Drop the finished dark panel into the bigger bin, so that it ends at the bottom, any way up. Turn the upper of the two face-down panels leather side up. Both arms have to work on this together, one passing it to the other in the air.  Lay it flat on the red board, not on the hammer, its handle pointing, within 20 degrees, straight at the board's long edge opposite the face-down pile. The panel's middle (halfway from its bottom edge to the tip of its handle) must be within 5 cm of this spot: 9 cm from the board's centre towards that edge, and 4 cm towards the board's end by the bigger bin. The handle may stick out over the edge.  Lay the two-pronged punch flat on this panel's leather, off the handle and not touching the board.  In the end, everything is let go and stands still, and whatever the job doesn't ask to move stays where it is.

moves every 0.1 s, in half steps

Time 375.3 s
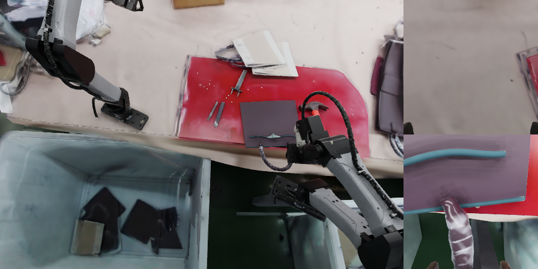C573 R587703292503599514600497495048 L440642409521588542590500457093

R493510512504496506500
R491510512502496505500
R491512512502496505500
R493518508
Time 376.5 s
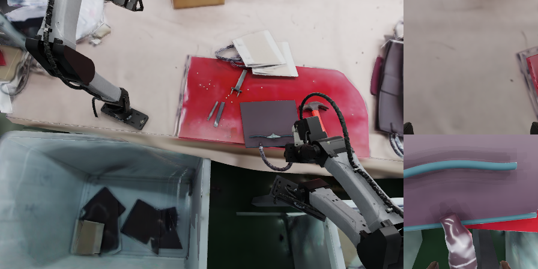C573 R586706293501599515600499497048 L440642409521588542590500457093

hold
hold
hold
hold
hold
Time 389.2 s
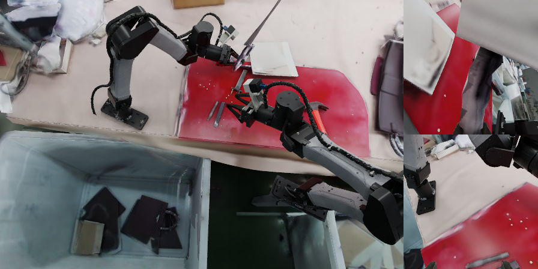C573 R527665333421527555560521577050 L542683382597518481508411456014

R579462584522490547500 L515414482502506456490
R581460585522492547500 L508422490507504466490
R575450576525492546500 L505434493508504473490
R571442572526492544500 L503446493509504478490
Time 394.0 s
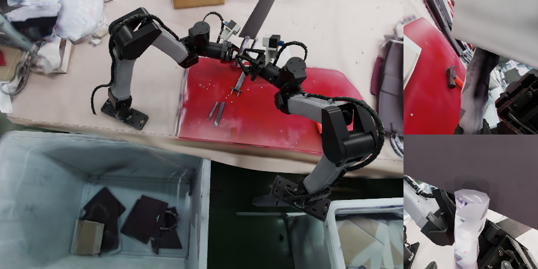C573 R533658372420494559555533577050 L544673380598502479492411454014

hold
hold
hold
hold
hold
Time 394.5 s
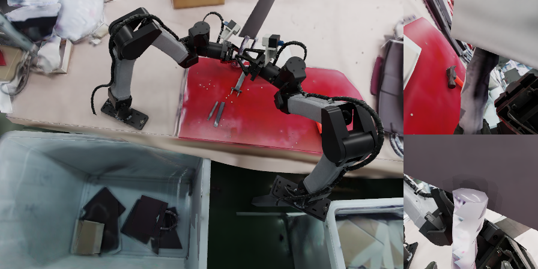C573 R533659373420495560555533577050 L544673380598502479492411454014

R500498500500500500460
R500498500500500500460
R500498500500500500470
R502500501498502499486
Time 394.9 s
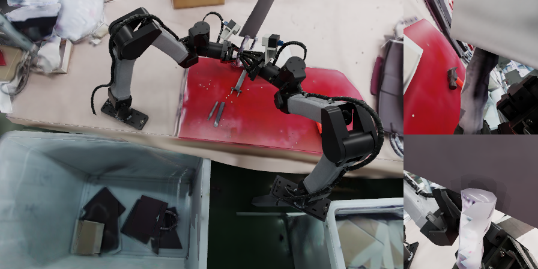C573 R533658372420494559555532577012 L544673380598502481493411454014

R502500501498502499489
R502500501498502499489
R502500501498502499489
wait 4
L498500499500502500534
L498500499500502500534
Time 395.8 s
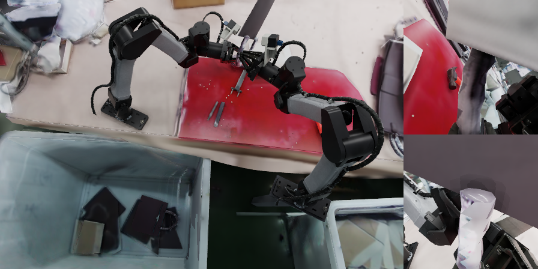C573 R533660373420497561556534575012 L544673380598502480492412454033

L498500499500502500526
R500484494508498501490 L497508501
R498484493510498502490 L497508501
R498484493510498502490 L497508501
R498484493510498502490 L497508501
R500484496508498501490 L497508501
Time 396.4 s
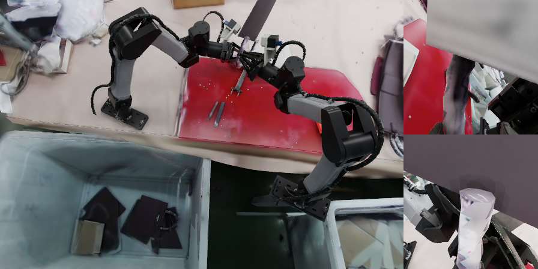C573 R533660373421497561557535575012 L544672380598501479491412453046

R498486495507498503490 L499508502
R512490485501498496490 L483508506498496506500
R525496475495498492490 L466508510501496509500
R543508450480500479490 L428508515503492520500
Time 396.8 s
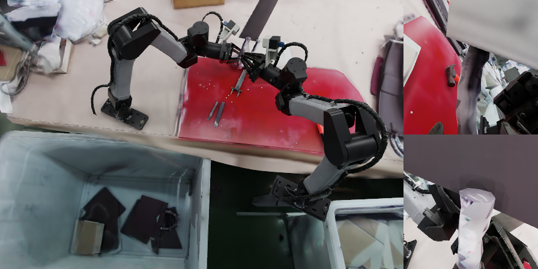C573 R535659371421498561557533575012 L542673380598503479493412454046

R560520433467504468490 L396504526507488526500
R554544416456506459490 L391502520511484539500
R541570406447504454490 L404510510511484549500
R529604402438504450490 L429532496510482562500
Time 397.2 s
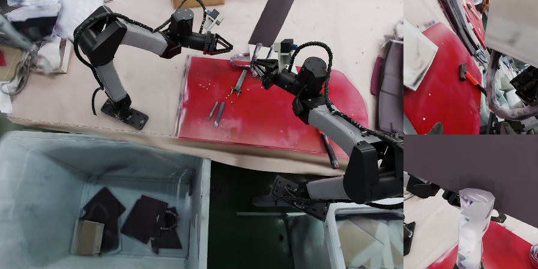C573 R543655359424516563565530570012 L527666383598516488507415447046

R528626399430508447490 L439554491507480569500
R529632393427510446490 L451564494505476575500
R529626387429510445490 L456558492507474576500
R535614383433510446490 L459550489510474575500
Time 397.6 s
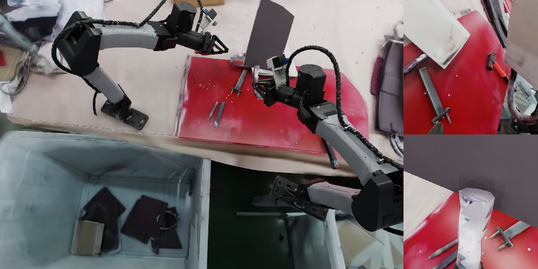C573 R546668344435550557575530559012 L522668381590543498536424446046

R537602383436510445490 L457544490512472573500
R540590385437512446490 L459542489513472572500
R542580386440512445490 L461540491515472572500
R544570386444512446490 L468542490515472572500
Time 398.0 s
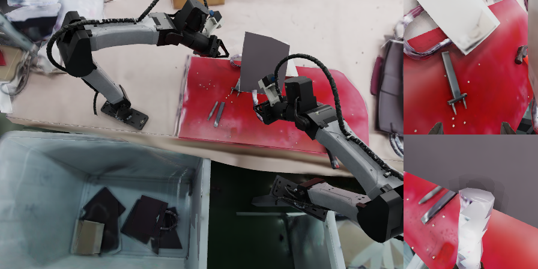C573 R549680328452577542583524550012 L521668377575565509559441445046

R547566385444514446490 L476550491515470572500
R547562383444516446490 L488564487512468573500
R550560382444518446490 L496566483512466573500
R550556388446520447490 L507560483514468570500
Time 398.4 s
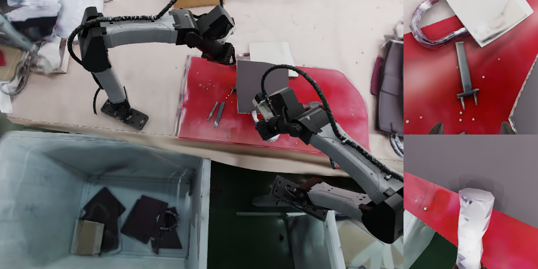C573 R552689313473593524588514545012 L527671372553582520577463448046

R552556394447522447490 L510554485514468563500
R549544414455520457490 L505550487514470559500
R544530431464518465490 L499548487514472557500
R537516454476516474490 L485542494513478548500
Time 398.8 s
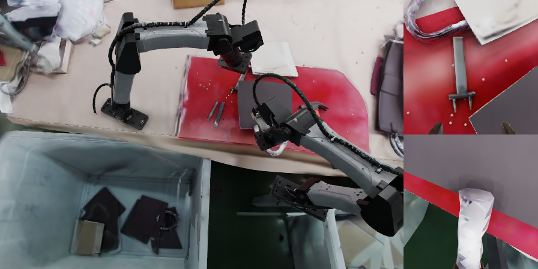C573 R555695303488599510592507539012 L537675367534590527587481454046

R530508467482512480490 L472536500512482541500
R527506474483510483490 L458530507510486534500
R526506476485508483490 L459522512509488527500
R524504477485508483490 L464520510508492523500
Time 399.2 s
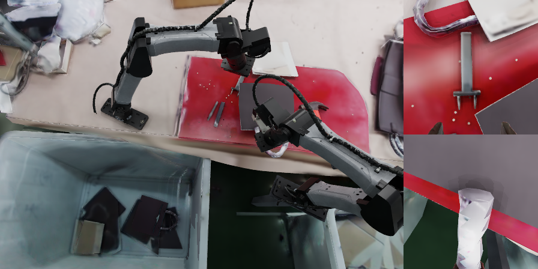C573 R556695302491599508593505538012 L536676367525592530590489458046

R524504477487508484490 L469522507507494520500
R521502480488506487490 L474522507506494517500
R518500481491504490490 L476522506506496517500
R512500485492502493490 L481520505505496515500
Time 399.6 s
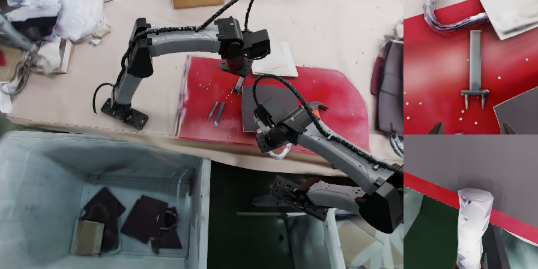C573 R558695300496600505594502535012 L534678367520593532591494459046

R508500490495500496490 L486512503505498510500
R504502495 L492504503
L497498503
hold
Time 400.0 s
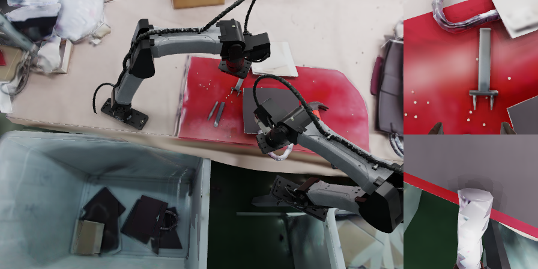C573 R559695299498600503594501534012 L533679368516593534592499460046

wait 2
R500504496 L508514501
R502508490 L514528503
R505514482 L526556506497502501500
R508518475 L533582509498502506500
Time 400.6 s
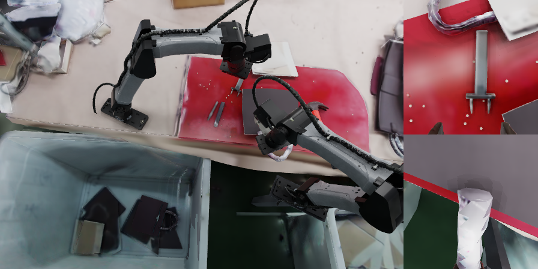C573 R559696298498600502594501535011 L535682368516593534592498460046

R508518475 L531588508497502507500
R505512482 L529588509496504505500
R502510490 L528572511497504501500
R501508492 L527560508
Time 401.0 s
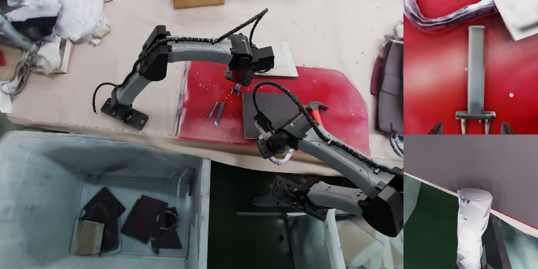C573 R560698295498600502593501536011 L539694369513593533591502459046

R500508494 L522554509496504500500
R502506494 L515552510
R501504496 L510546513
R501504496 L508538514
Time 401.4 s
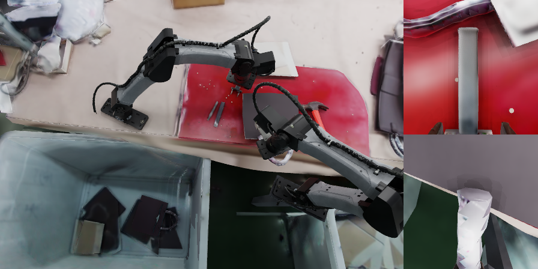C573 R560698295498600502594501535011 L541700370513593533591502459046

R501504496 L506534511
R501504496 L503536510
R501504498 L502538507
L500540506
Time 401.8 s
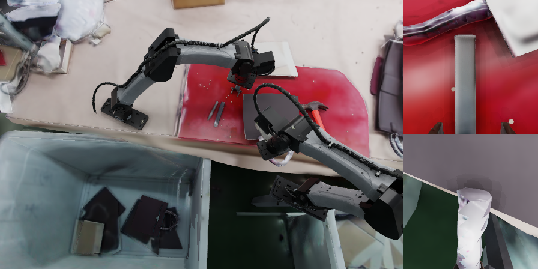C573 R560699294497600503594501535011 L542702371514593534591501459046

L500540506
L498536506
L498530506
L497526503
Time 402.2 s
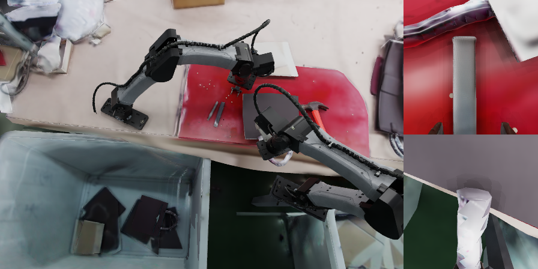C573 R560699294497600503594502535011 L543704372514593534591502459046

L497522503
L496522500
L496522500495502502500
L496520500
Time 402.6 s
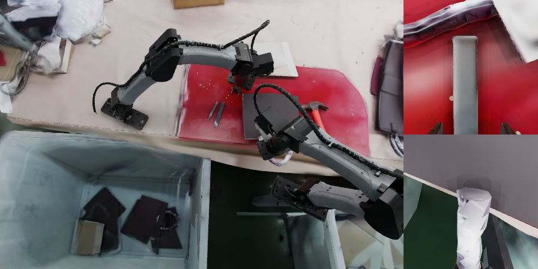C573 R560699294497600503594502535011 L542706372513594533591501458047

L497512501
L500506500
hold
hold
